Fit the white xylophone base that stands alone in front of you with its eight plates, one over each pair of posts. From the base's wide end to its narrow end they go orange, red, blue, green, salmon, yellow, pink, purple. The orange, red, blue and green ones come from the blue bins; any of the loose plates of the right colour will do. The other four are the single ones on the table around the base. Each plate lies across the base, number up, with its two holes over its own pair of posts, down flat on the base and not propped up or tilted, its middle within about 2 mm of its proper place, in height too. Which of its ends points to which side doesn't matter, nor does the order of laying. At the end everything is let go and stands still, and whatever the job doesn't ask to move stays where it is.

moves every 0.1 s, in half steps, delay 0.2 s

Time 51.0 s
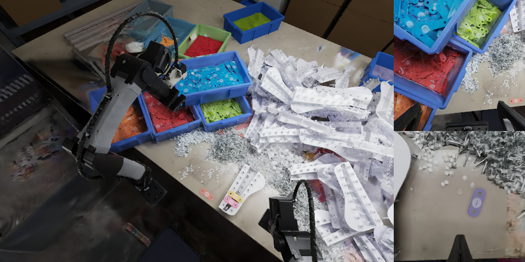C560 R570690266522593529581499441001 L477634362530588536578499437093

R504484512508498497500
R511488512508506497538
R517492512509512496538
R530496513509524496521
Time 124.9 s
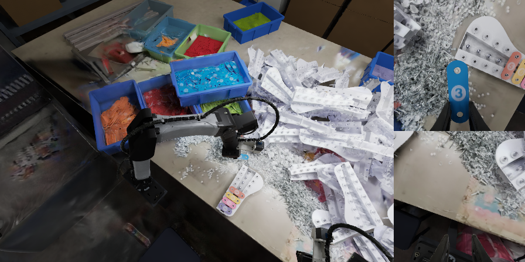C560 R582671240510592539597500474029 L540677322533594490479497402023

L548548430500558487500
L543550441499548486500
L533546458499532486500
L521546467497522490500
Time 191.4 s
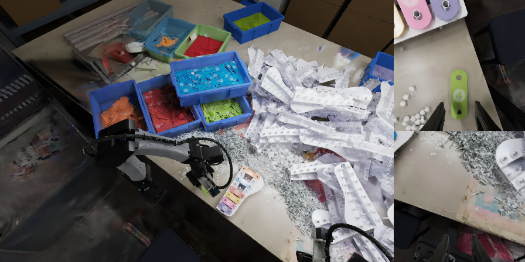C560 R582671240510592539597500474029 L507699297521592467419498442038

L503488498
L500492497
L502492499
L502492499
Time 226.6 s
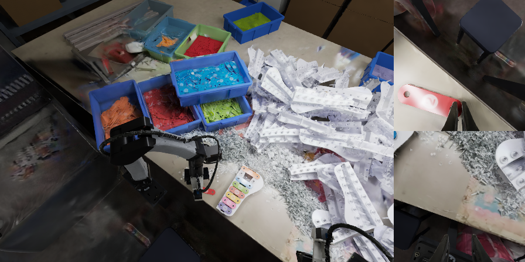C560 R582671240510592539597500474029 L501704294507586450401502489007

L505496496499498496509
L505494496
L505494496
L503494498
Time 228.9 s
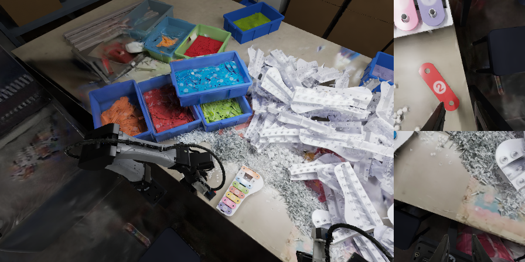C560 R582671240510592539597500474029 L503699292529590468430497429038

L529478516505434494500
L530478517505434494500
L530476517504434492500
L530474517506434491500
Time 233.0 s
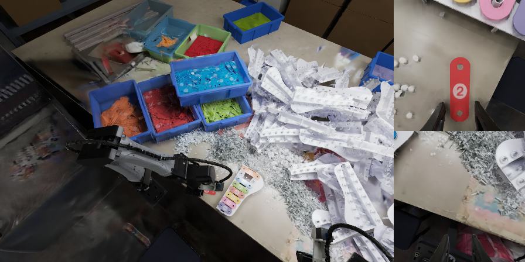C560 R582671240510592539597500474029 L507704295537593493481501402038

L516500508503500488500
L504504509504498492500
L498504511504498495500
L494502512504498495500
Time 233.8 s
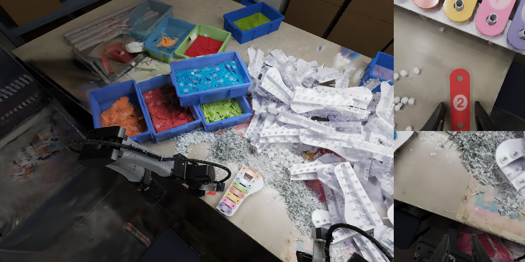C560 R582671240510592539597500474029 L510704294544589491479501402037

L488504511506496501492
L490504513506496501492
L488504511506496501492
L488504511506496501492
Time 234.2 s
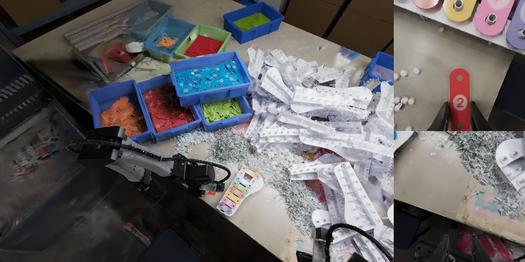C560 R582671240510592539597500474029 L510704294544589491479501402026

L488504511506496501492
L488504511504496502495
L490504510504496502495
L490504510504496502506
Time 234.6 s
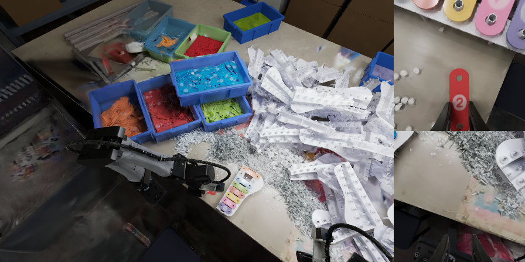C560 R582671240510592539597500474029 L510704294545589491479501402023

L490504510
L490504510
L490504510
L500500500500500500500
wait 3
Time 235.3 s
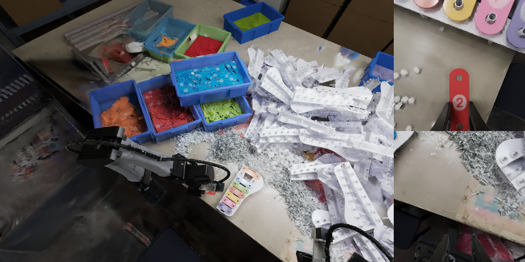C560 R582671240510592539597500474029 L510704294545589491479501402023

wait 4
L500496500
L500492500
L500482500
L503470500
L504446499
L507424500
L523394501500500490500
L533372501499502486500
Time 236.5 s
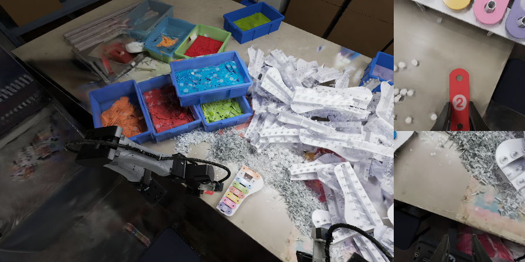C560 R582671240510592539597500474029 L506702295539592491479500402023

L566392511498510484500
L593420521498520487500
L619456529496528488500
L635472524495538486500
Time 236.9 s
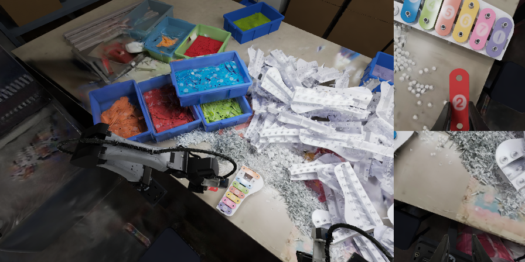C560 R582671240510592539597500474029 L514688297542590491478501403023

L645472522495542479500
L654464520494546475500
L652462517493544473500
L645462517493542473500
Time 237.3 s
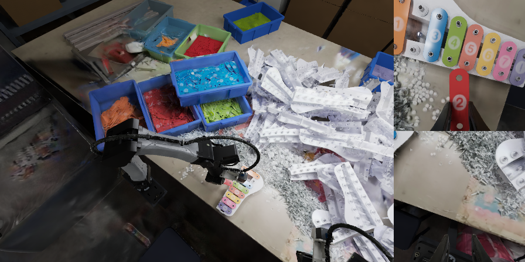C560 R582671240510592539597500474029 L532690303537591483464497407023

L617480513493536478500
L594498512493532480500
L560510508495524484500
L542510503496516485500
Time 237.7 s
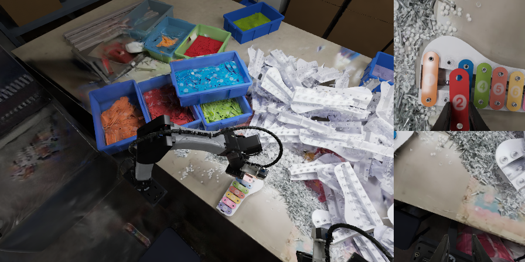C560 R582671240510592539597500474029 L549690307539589475451497413023

L533496501497512482500
L536486498496508481500
L533482498497506482500
L529484499496504485500
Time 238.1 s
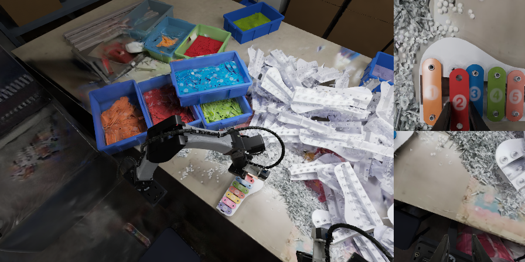C560 R582671240510592539597500474029 L552695308537589472445496416023

L527484500496504485500
L527482500496504485500
L527482500496504485500
L526484498496504485500
L526484498496502485500
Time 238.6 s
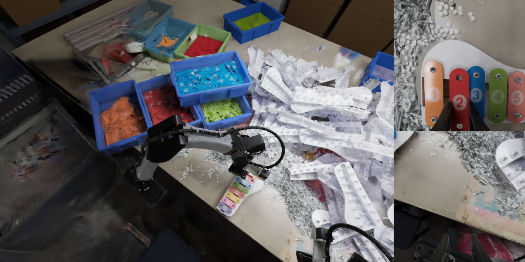C560 R582671240510592539597500474029 L552695308537588471445496417023

L526484498496502485500
L526484498498502487500
L526482498498502487500
L526482498498502487500
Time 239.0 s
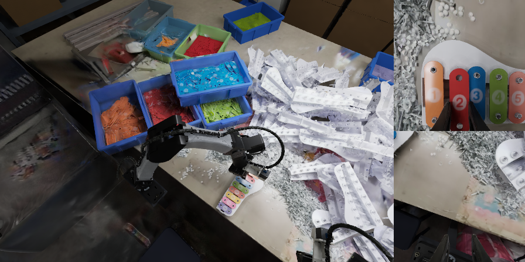C560 R582671240510592539597500474029 L552695308538588471445497417023

L526482498498502487500
L526482498498502487500
L526482498498502487500
L523482498496502488500
L519484498497502490500
L514488499498502494500
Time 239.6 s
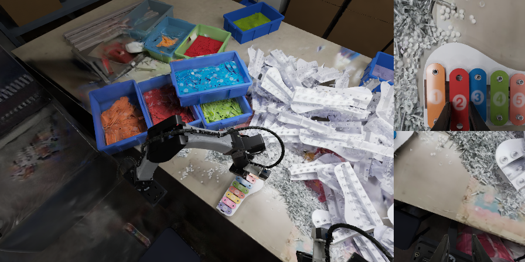C560 R582671240510592539597500474029 L554695308540587471444498417023

L511490502
L511490502
L510490503
L510488503
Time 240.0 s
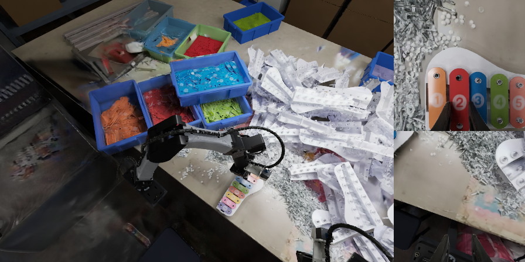C560 R582671240510592539597500474029 L555694307541586470444498417023

L508490501
L508490501
L508490501
L508490501
L507494502
L504498505
L501502504
L498506504
L497506502
L496508501
L493508500
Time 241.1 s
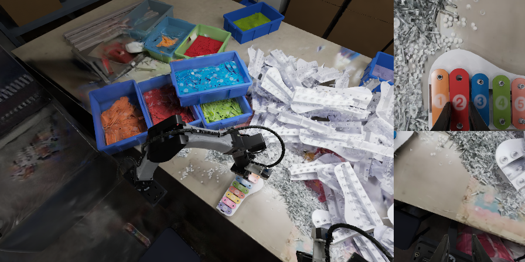C560 R582671240510592539597500474029 L555694308542585470444499417023

L493508500
L493508500
L491510502
L491510502
L491510502
L492510499
L492510499
L492506499
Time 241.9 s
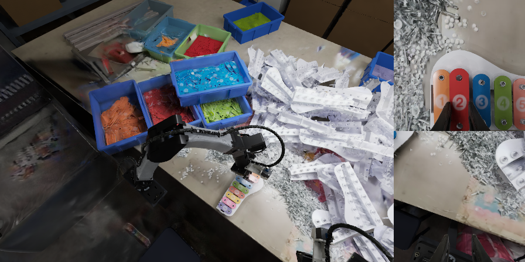C560 R582671240510592539597500474029 L556694308543585470444499417023

L494504499
L494504499
L494504499
L494504499
L494504499
L496502501
hold
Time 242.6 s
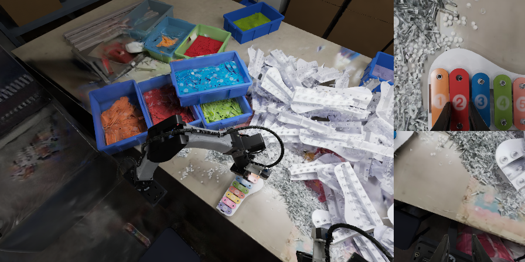C560 R582671240510592539597500474029 L555695308542585470443499418023

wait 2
L500500500
L500502500
L500504500
L500506500
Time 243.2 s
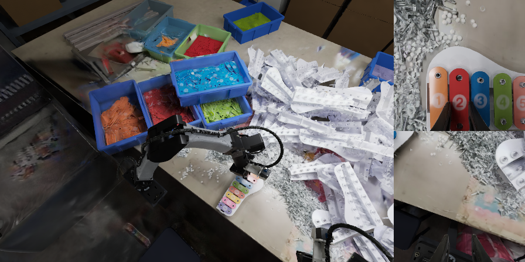C560 R582671240510592539597500474029 L555695308542586470443498418023

L500506500498500501500
L500508500
L500508500
L499512498500500503500
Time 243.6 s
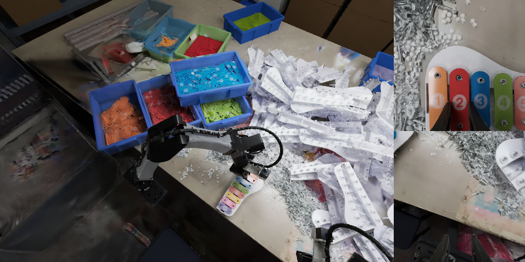C560 R582671240510592539597500474029 L555696308542585469443498418023

L499512498
L499512498
L499510498
L499510498
L499510498
L499510498
L499510498
L499510498
L499508498
L499506498
hold
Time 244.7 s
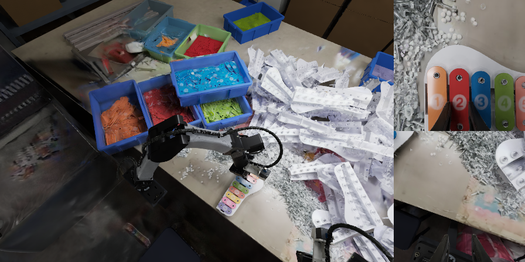C560 R582671240510592539597500474029 L554696308541586469443498418023

hold
L500502500
L500500500
L500500500501500502514
L500498500500500500506
hold
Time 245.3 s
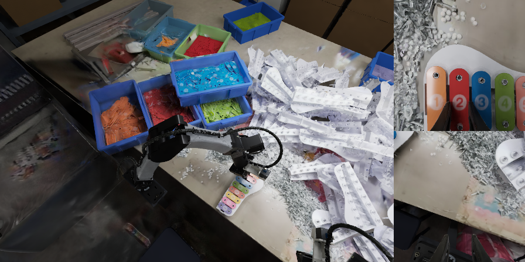C560 R582671240510592539597500474029 L554697308541586469443497418024

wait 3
L500496500
L502494499
L503484500
L504474499
L503454500
L500438500
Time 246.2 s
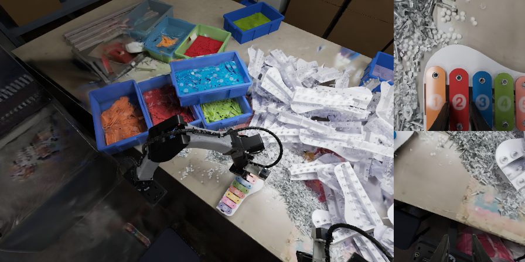C560 R582671240510592539597500474029 L554696308541586469443497418027

L478434501
L456432501498500494500
L428436501497500490500
L411442501496500488500
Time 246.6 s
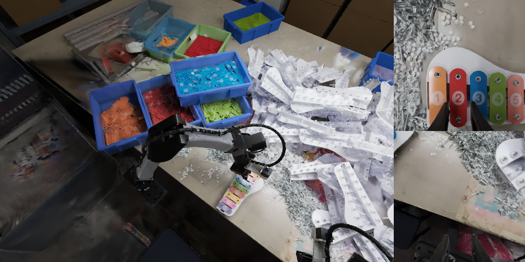C560 R582671240510592539597500474029 L554693308540586468443496418028

L410450502496502485500
L417454499496502481500
L426456500496504481500
L432456498496504481500
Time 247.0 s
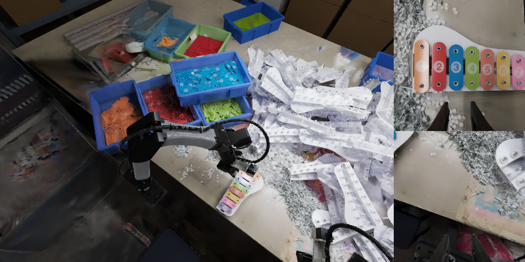C560 R582671240510592539597500474029 L539688308541585467444495417028

L449460498497504482500
L456466495496504485500
L472472496498504487500
L482476496497504490500
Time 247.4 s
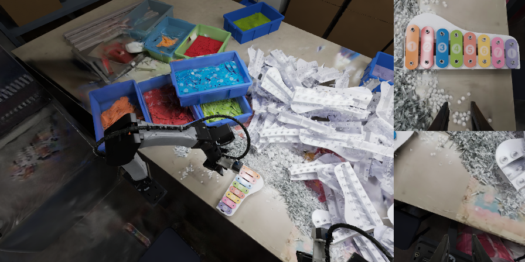C560 R582671240510592539597500474029 L527684308546581465444496417028

L490478497498504491500
L495478496500502493500
L495480496501502494500
L495480496501502494500
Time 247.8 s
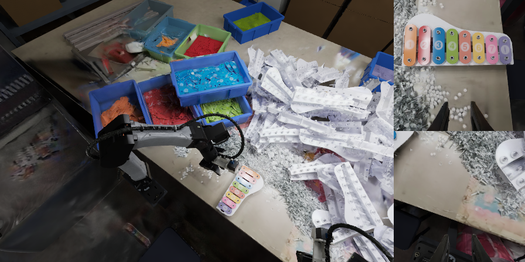C560 R582671240510592539597500474029 L525683308547580464443497418028

L495480496
L495480496
L495480496
L495480496
L495480496
L496484498
L496490498
hold
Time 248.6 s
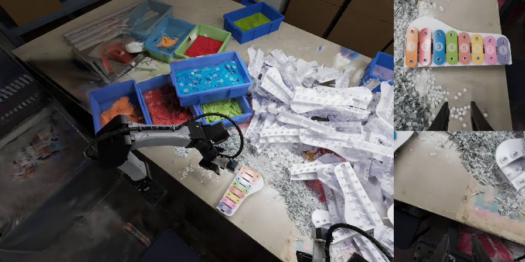C560 R582671240510592539597500474029 L525682308549579464442498418028

hold
hold
hold
hold
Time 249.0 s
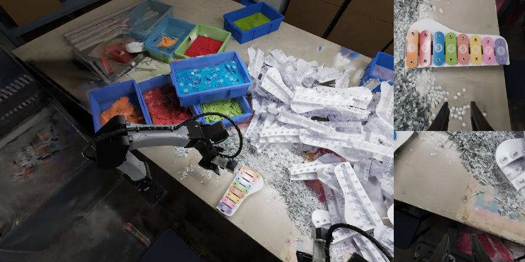C560 R582671240510592539597500474029 L524681308549579464442498418028

hold
hold
hold
hold
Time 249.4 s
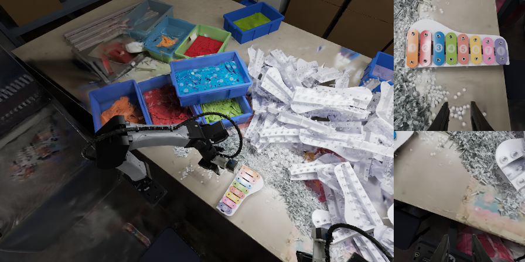C560 R582671240510592539597500474029 L524681308549579464442498418028

hold
hold
hold
hold
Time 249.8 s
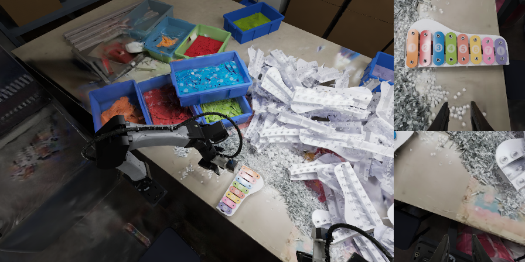C560 R582671240510592539597500474029 L524681308549579464442498418028

hold
hold
hold
hold
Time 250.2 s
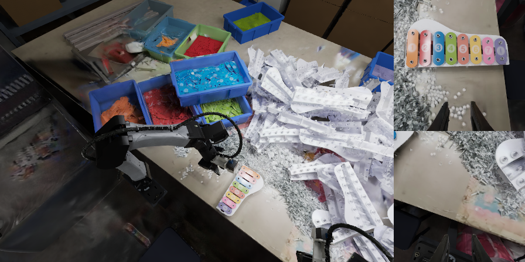C560 R582671240510592539597500474029 L524681308549579464442498418028

done
